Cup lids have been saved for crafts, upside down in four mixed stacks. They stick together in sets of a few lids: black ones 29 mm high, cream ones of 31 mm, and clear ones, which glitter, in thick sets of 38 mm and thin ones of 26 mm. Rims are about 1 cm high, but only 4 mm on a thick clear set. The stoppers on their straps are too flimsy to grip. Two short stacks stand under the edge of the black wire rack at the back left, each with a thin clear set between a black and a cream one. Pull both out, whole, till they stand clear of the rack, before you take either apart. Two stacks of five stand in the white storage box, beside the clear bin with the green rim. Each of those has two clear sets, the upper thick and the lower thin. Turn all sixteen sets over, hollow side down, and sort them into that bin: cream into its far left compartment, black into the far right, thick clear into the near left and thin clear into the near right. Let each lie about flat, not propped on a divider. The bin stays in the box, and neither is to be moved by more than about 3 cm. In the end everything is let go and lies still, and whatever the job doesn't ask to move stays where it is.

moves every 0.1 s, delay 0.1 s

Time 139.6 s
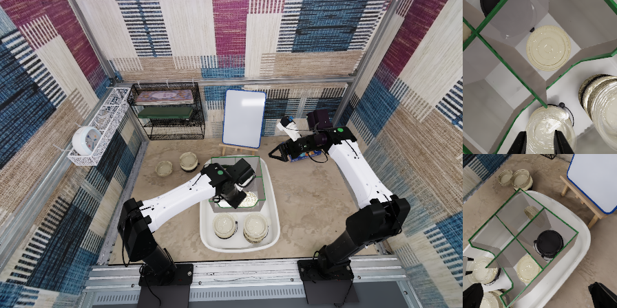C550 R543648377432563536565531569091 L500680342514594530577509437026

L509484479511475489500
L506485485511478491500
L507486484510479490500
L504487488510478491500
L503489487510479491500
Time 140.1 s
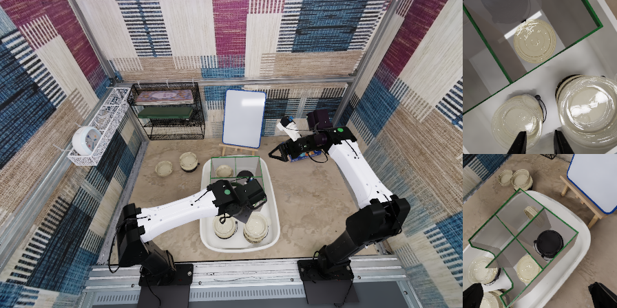C550 R543648377432563536565531569091 L503680333513592537588507452026

L503488488509482492500
L500491494508484493500
L499493499508486494500
L499495500507488495500
L499496500507490496500
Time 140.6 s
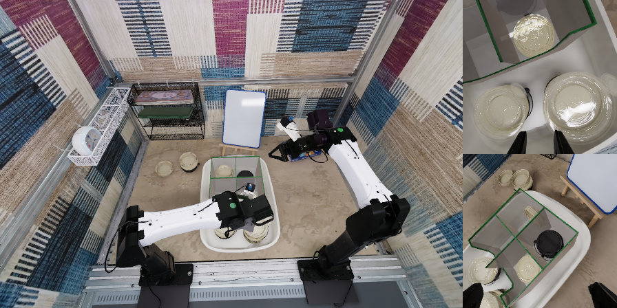C550 R543648377432563536565531569091 L506680326511590543594504467026

L500496500507491496500
L500498500507492497500
L501499500507492497500
L501498503506493498500
L500497505506495498500
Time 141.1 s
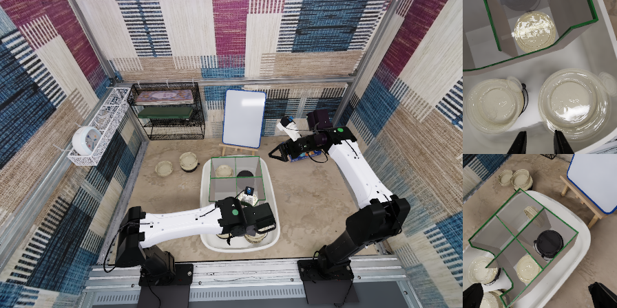C550 R543648377432563536565531569091 L507681322510589545597502475026

L499495507506496498500
L498494507506497498500
L499494506506498498500
L499494506506498499500
L500493505505499498500
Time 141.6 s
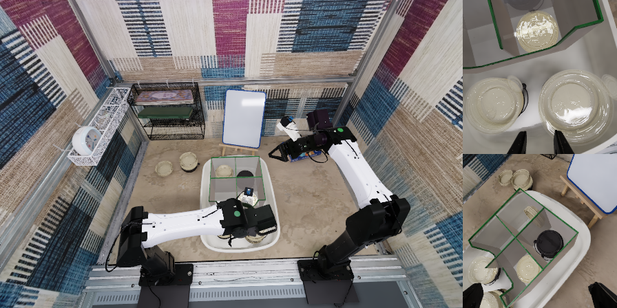C550 R543648377432563536565531569091 L506682323508588547598503478026

L500493504504499498500
L500495503
L500496501
L500497500
L500497499
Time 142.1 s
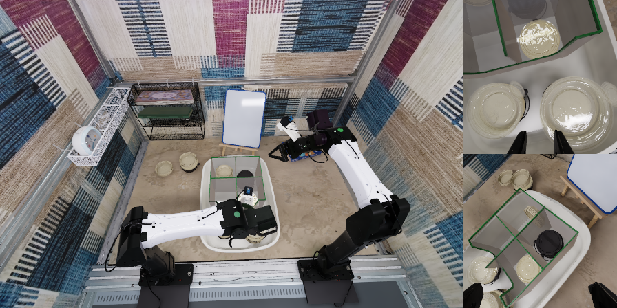C550 R543648377432563536565531569091 L507681324509586550598502479026

hold
hold
hold
hold
L496490507499507503474
L493480515499513505474
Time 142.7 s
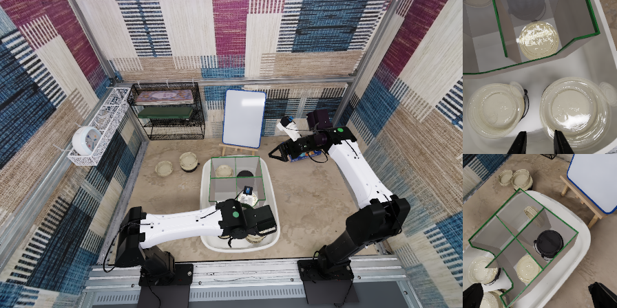C550 R543648377432563536565531569091 L507680324509586551598502479018

L489475526499520507491
L488473534499524508500
L491482524498521507500
L493489524498523508500
L494492527497525509500
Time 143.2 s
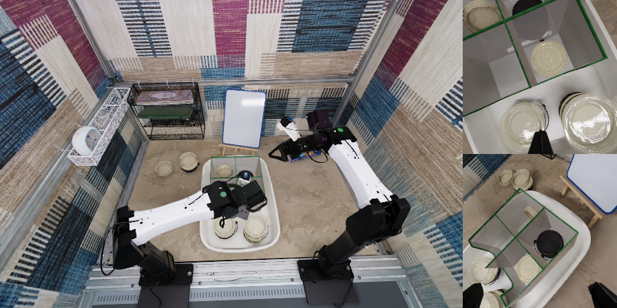C550 R543648377432563536565531569091 L501672337511586549592510461000

L496493524497522507500
L497492529498523507500
L498497530497526508500
L500500526497524507500
L498503532497524507500
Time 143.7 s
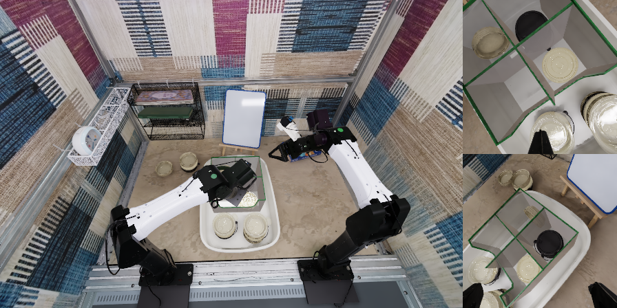C550 R543648377432563536565531569091 L497669349514588546582516445000

L499504533497526508500
L502503530497523506500
L500505534498524506500
L499506534497526506500
L500505531497523505500
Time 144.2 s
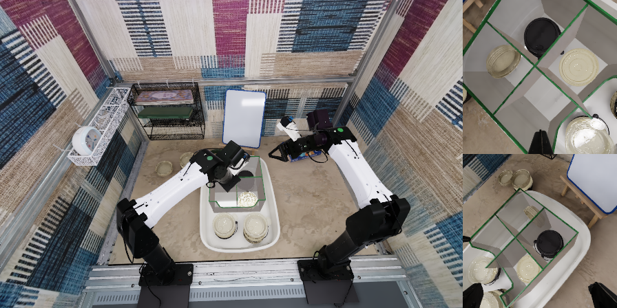C550 R543648377432563536565531569091 L493669362515590542566522428000

L499507535497523506500
L499510535497525506500
L500510531497523505500
L497513534497523505500
L498514535497525506500
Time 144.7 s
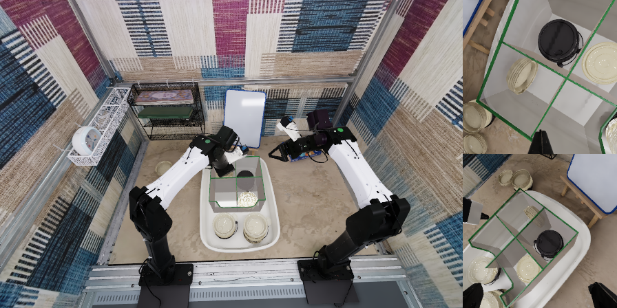C550 R543648377432563536565531569091 L489670378515591538546527416000

L500513532497523504500
L499518532497522504500
L499521527496521504500
L501520526497520503500
L502518522497517502500
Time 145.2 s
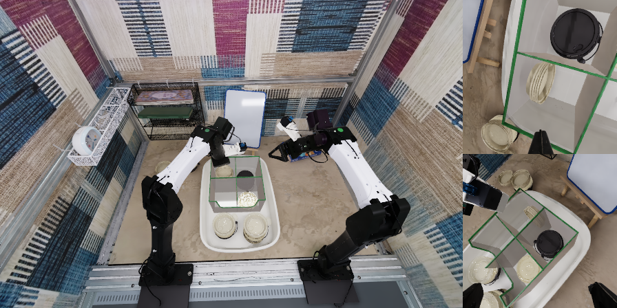C550 R543648377432563536565531569091 L487674391515593534525530408000

L503518516496515502500
L504516513497513500500
L504517511497511500500
L503517509496509499500
L504516510497507499500
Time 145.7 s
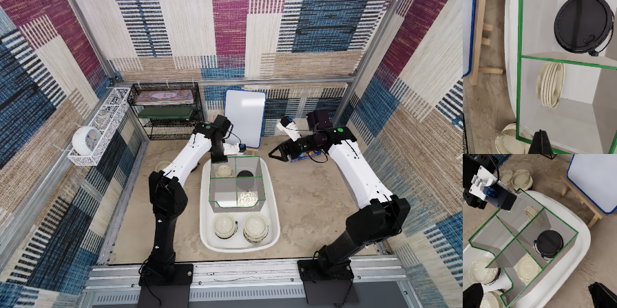C550 R543648377432563536565531569091 L486678397514594531510530405000

L505515510497507498500
L504515509497506498500
L504515510497506498500
L504513508497505497500
L505511506497504497500
